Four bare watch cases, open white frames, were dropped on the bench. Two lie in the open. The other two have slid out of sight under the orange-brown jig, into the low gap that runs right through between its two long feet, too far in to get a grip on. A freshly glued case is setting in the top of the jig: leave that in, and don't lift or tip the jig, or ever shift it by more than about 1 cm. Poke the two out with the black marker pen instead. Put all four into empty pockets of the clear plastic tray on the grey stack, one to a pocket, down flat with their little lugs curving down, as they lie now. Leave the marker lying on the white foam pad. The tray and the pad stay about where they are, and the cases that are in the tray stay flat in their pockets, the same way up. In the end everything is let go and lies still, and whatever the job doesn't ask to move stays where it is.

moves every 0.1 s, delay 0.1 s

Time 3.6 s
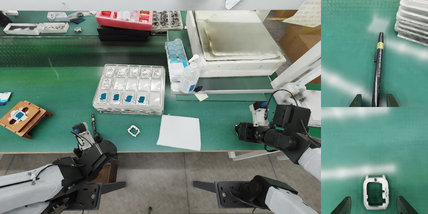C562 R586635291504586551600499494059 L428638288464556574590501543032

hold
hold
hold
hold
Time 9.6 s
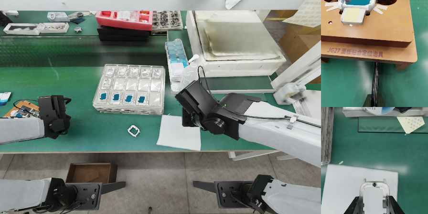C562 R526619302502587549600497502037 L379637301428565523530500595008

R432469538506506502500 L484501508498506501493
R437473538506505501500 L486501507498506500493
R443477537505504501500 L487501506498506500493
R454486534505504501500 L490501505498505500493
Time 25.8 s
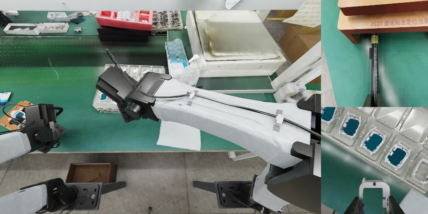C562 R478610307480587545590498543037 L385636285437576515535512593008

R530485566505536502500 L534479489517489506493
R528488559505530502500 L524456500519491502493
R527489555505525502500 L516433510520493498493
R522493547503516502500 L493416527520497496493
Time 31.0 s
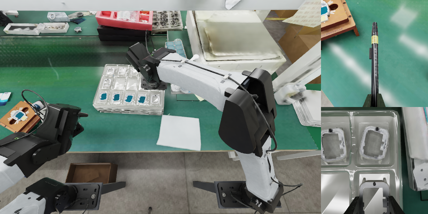C562 R494623341505586552600496496037 L415620291447565554576507565008

L557511494524499505493
L549508497526498498493
L544508499525498494493
L523515497516496493493
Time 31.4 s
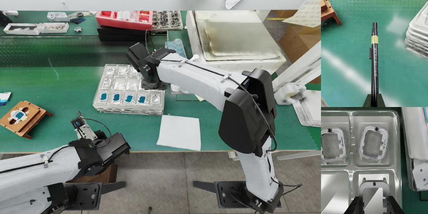C562 R495623341506585552600496496037 L429629287444554563579511560008

L505521495508494494493
L499513497505495495493
L498506496503498498493
L501501499503499498493
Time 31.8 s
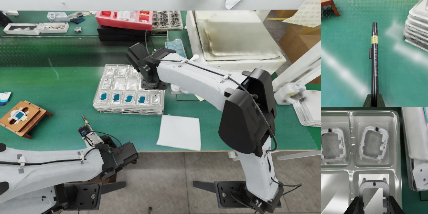C562 R495623341506585552600496496037 L431635286443551564577505564008

L502500500503500498493
L502499499
L502499499
L502498500
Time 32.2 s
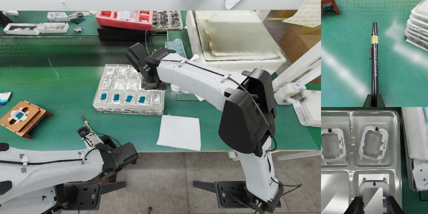C562 R494623341506585552600496496037 L431636286443551564576503565008

L503498500
L502498499
L503498500
L503498500
L503499500
L503499500
L503498500
L502498499
L503498500
L503499500
L503498500
L502498500
L503498500
L503498500
L503498500
L503498500
L503498500
L503499500
L502499500
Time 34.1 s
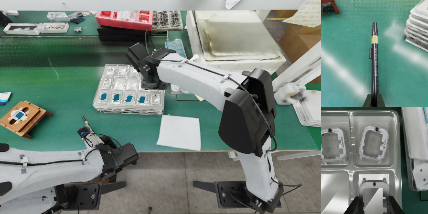C562 R494623341506585552600496496037 L432636285444551565576502565008

hold
hold
hold
R500500501500500501514 L491488506500496498493
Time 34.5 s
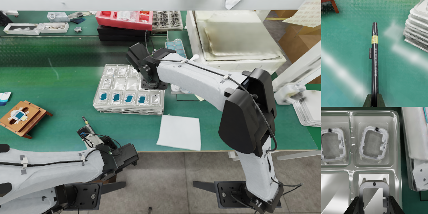C562 R494623341506585552600496496037 L432636285444551565576501565008

L481478511499492495493
R500500500499500500496 L466472521496480488493
R503501500499500499490 L456475527491472484493
R501470502502500503500 L451491523485468483493
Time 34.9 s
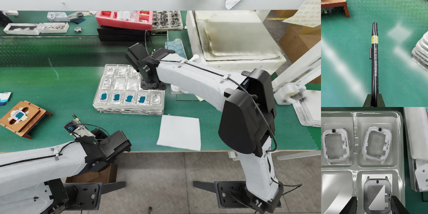C562 R494623341505585552600496497040 L422628291436558551558493581008

R499440504505500506500 L452504518482470483493
R502438487505500506519 L458511513485477484493
R505444472506500506519 L465512513490483485493
R518457448503500503509 L476515506493492489493
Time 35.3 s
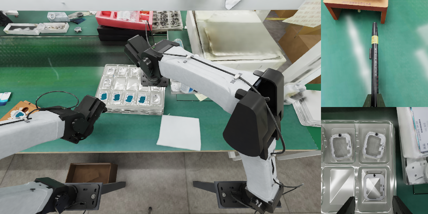C562 R495613338503585553600498497054 L407629295433571521528498596008

R528470436499501500500 L481518499493498493493
R541476442498501502500 L483515499494501497493
R551475451499502504500 L480513499494501499493
R561479460500502504500 L476509503495501500493
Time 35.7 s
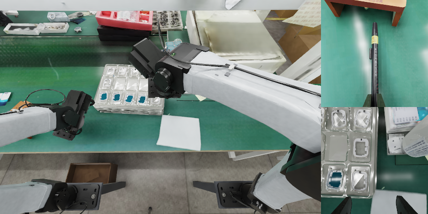C562 R505603317502585553600497500058 L400634296436576514521499598008

R565483466500501504500 L472506504495501501493
R571490475 L469506503495501501493
R573495479 L469506503495502501493
R572498483500498500500 L471506502495502501493
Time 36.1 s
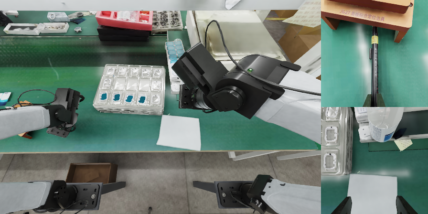C562 R528596305501584554600501497058 L391635299435574513518498598008

R571499486500496500500 L473506500495503501493
R565501489500494499500 L478505499495503500493
R559502491500493499500 L482504497495503499493
R546503493499491499500 L490504498495503499493
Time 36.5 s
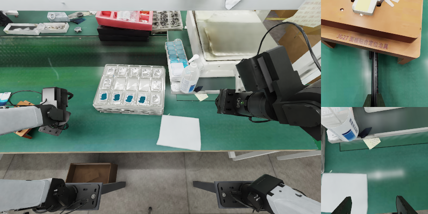C562 R555595301503583556600501493058 L383636300433573512517500599008

R538503495499491499500 L495503498496503499493
R526503497499491499500 L497503499497503499493
R518503498499491500500 L498502500
R508508500496493499500 L498502499
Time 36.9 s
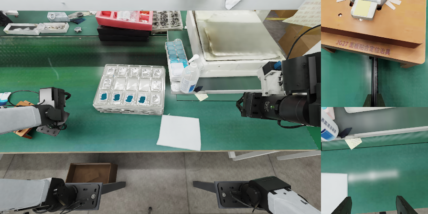C562 R570595299504583556600499494058 L381636300433573511519502598008

R502514502493496498500 L498502499
R499513503494498499500 L498502499
R499511502495499500500 L498502499
R500506501 L498502499
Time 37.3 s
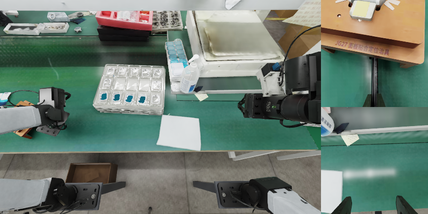C562 R572598299504584553600497498058 L381636300433573511519502598008

R500505501 L498502499
R499504501 L498502499
R499505501 L499502499
R500504501
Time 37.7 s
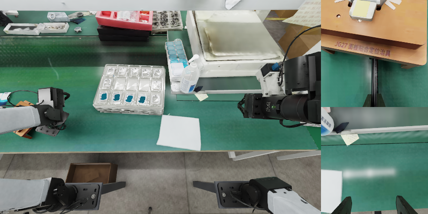C562 R572598299504585553600497498058 L381637300434574511520503598008

R499504501
R499505501
R500504501
R500504501
R499504501
R499504501
R500504501
R500504501
R499504501
R499504501
R499505501
R499504501
R500504501
R500504501
R499504501
R499504501
R500504501
R499504501
R499504501 L496500502
R500505501 L492500503500501500493
R500504501 L489500504500502500493
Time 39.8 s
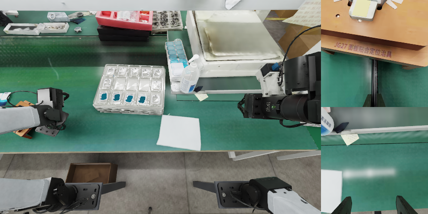C562 R572598299504585553600497498058 L380637300434574511519503598008

R499504501 L488499505500503501493
R499504501 L489500505499504501493
R500504501 L489501504498504501493
R500504501 L489502503498504500493
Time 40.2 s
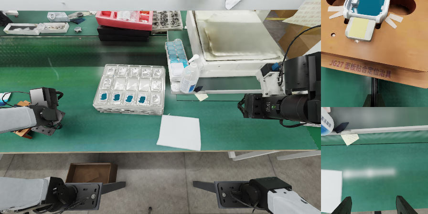C562 R572598299504585553600497498058 L376637301433573513521502598008

R499505501 L489501503499504500493
R499505501 L491501503499504500493
R500504501 L492501502498504500493
R499504501 L494502501498503500493
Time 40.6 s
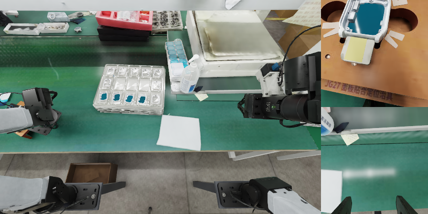C562 R572598299504585553600497498058 L372637302433573514523502597008

R499504501 L495501501499503500493
R500504501 L498500502
R500504501
R499504501
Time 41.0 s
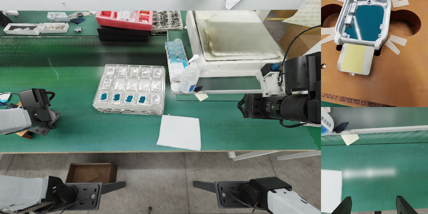C562 R572598299504585553600497498058 L370638302433573515525503597008

R499505501
R499504501
R500504501
R500504501
R499504501
R499504501
R500504501
R500504501
R499504501
R499504501
R500505501
R500504501
R499504501
R499504501
R500504501
R499504501
R499504501
R500504501
R500504501
R499504501
R499504501
R500504501
R500504501 L508493500
R499504501 L516487499501499499493
R499504501 L535483497502498500493
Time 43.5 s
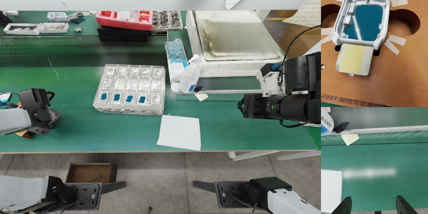C562 R572598299504585553600497498058 L371638301434574514526504597008

R499504501 L551480500506498501493
R499504501 L558482499508497502493
R500504501 L557485493508495502493
R499504501 L554488489509496502493
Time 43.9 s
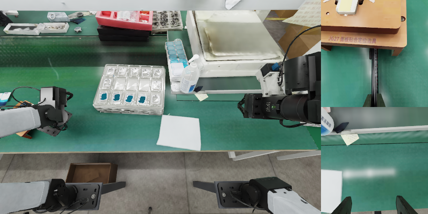C562 R572598299504585553600497498058 L388634299436575515530507595008

R499504501 L553487490510498502493
R500504501 L555482489513504505493
R500504501 L558480487514510507493
R499504501 L560484485515519512493
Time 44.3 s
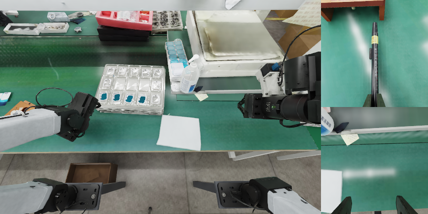C562 R572598299504585553600497498058 L411631296435572525541504591008

R499504501 L558492479513526516493
R500505501 L553500479514527516493
R500504501 L548504484515525514493
R499504501 L544502491516519508493
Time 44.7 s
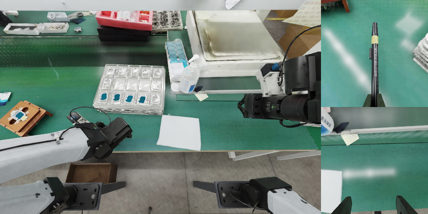C562 R572598299504585553600497498058 L430630291440561551566502575008

R499504501 L544499497516515504493
R500504501 L533500500513509500493
R499504501 L524502501510505499493
R499504501 L502506496503501502493
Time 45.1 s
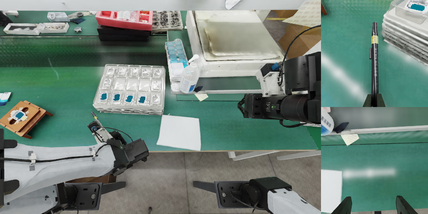C562 R572598299504585553600497498058 L443633289447551568578498562008

R500504501 L488509491497499504493
R500504501 L488506492497499503493
R499504501 L489505492498500503493
R499504501 L492504494
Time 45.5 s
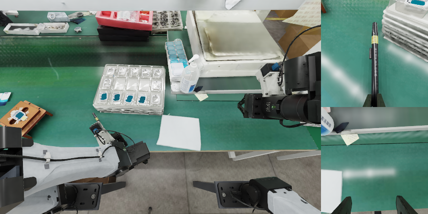C562 R572598299504585553600497498058 L442635289446551567578500563008

R500505501 L493503494
R499505501 L493502494499500503493
R499505501 L493502494499500503493
R500504501 L494502495
R500505501 L494502495
R499505501 L494502495
R499504501 L494502495
R500504501 L494502495
R499504501 L494502495
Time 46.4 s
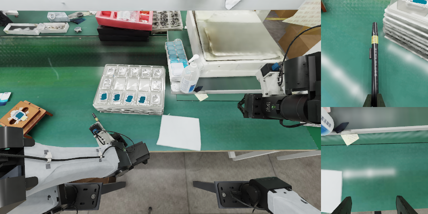C562 R572598299504585553600497498058 L442635288446551567578499563008

R499504501 L495501497
R500504501 L498500498
R499504501 L498500498
R499504501 L499500498
R500504501 L499500498
R500504501 L499500498
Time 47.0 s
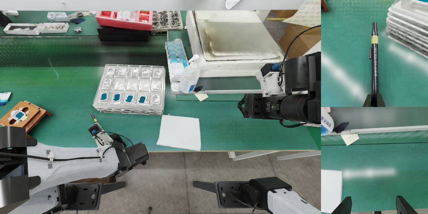C562 R572598299504585553600497498058 L441636288445551567577500564008

R499504501
R499504501
R500504501
R500504501
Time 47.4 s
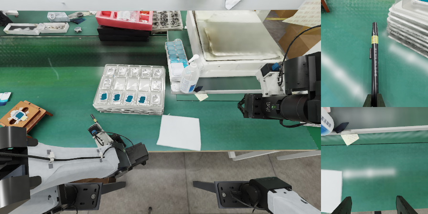C562 R572598299504585553600497498058 L440636288445551566577501564008

R499504501
R499504501
R500504501
R500504501
R499504501 L519485498502502495493
R499504501 L538470497504504490493
R500504501 L561465489503511485493
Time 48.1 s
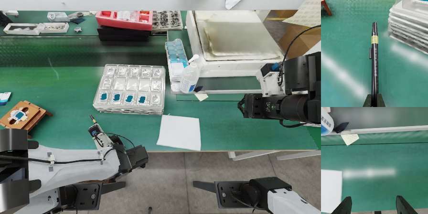C562 R572598299504585553600497498058 L441634286445550567579505561008

R500504501 L573465481501516483493
R499504501 L578474474497524486493
R499504501 L583480474494530488493
R500504501 L586483479493535492493
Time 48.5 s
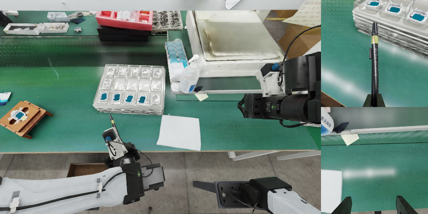C562 R572598299504585553600497498058 L463625279467555577591496542008

R500504501 L587482484492539497493
R499504501 L583490495492540505493
R499504501 L579499504493541512493
R500504501 L574501511495539514493
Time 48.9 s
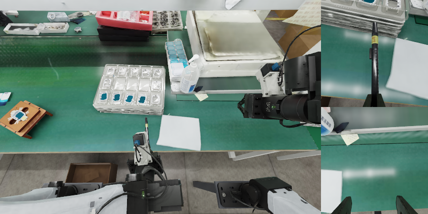C562 R572598299504585553600497498058 L491623274502562578599487508008

R499504501 L567504516496536515493
R499504501 L556502521497529512493
R500504501 L550501524498524509493
R500504501 L527512517498517508493
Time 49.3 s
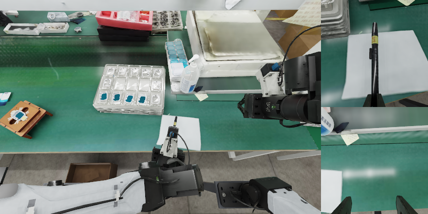C562 R572598299504585553600497498058 L510627278520567572597496477008

R499504501 L509523509498511508493
R499504501 L501517504499507506493
R499504501 L499510504499504504493
R500504501 L501501505
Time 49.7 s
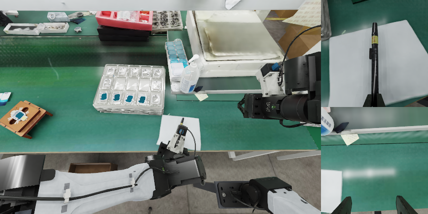C562 R572598299504585553600497498058 L513633280522570568594503467008

R500504501 L502498506
R499504501 L502498507
R499504501 L502498507
R500504501 L502498507
R499504501 L502497507
R499504501 L502497507
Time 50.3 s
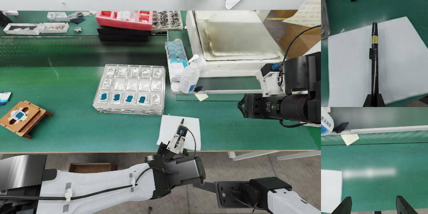C562 R572598299504585553600497498058 L513633280522571567594504466008

R500504501 L502498505
R500504501 L502498504
R499504501 L502498504
R499505501 L502498504
R499504501 L502498504
R500504501 L502498504
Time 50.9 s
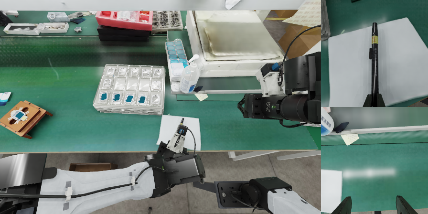C562 R572598299504585553600497498058 L513633280522571567594504465008

R500504501 L502498503
R499504501 L501498502
R499504501 L502498501
R499504501 L502498501
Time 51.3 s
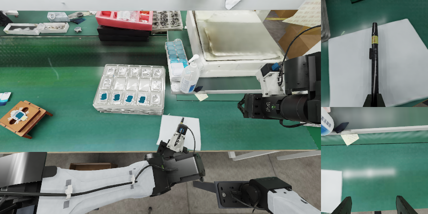C562 R572598299504585553600497498058 L513633281522571567594504465008

R500504501 L502498501
R499504501 L502498501
R499504501 L502498501
R500504501 L502498501
R499504501 L502498501
R499504501 L502498501
R499504501 L504504501501500499493
R499504501 L507510500
R500504501 L505515500
R499503501 L503514499
L502507499
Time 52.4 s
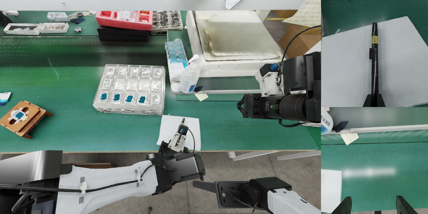C562 R572599299504585552600497498058 L514637281523570567594503465008

L501502499
L501502499
L500502498
L500502499
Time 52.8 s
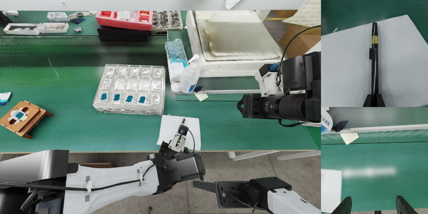C562 R572599299504585552600497498058 L515637282523570568594503465008

L500501499
L500502498
L500502498
L500501499
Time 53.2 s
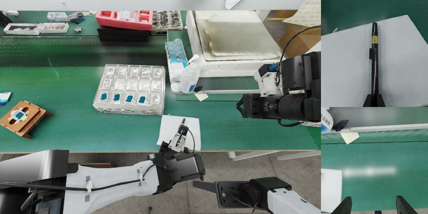C562 R571599299503586552600497499058 L515637282523570568594503465008

L500502498
L500501498
L500502498
L500501498
L500501498
L500502498
L500501498
L500501498
L500502499
L500501498
L500502498
L500501498
L500501498
L500502498
L500501498
L500501499
L499503497501500500517
L499504495501500500517
L504477496502500497512
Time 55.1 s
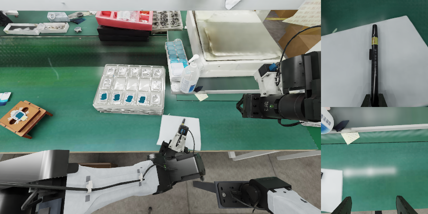C562 R571599299503586552600497499058 L515637282524570568594502465017

L509449498502499493500
L497432505500496492529
L488419511499493488529
L457438514495489493513
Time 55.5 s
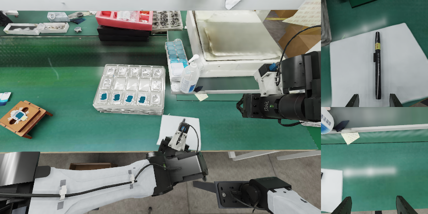C562 R571599299503586552600497499058 L512624282522570567594502467052

L433462517492485499500
L422476516490482500500
L420484512489480499500
L422486511489478497500
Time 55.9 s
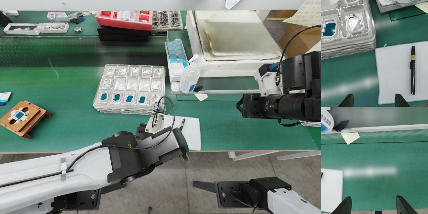C562 R571599299503586552600497499058 L491613288509576565598504482052

L422488510490477496500
L422492510490478496500
L422495509490480497500
L422498510490481497500
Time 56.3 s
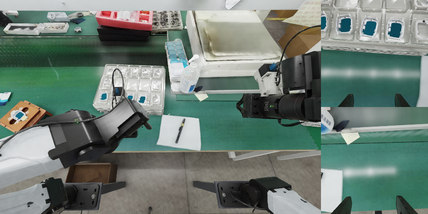C562 R571599299503586552600497499058 L464608294493582557600502509052

L424501510490483497500
L427503516489484498500
L431505522488486498500
L432504524489487497500
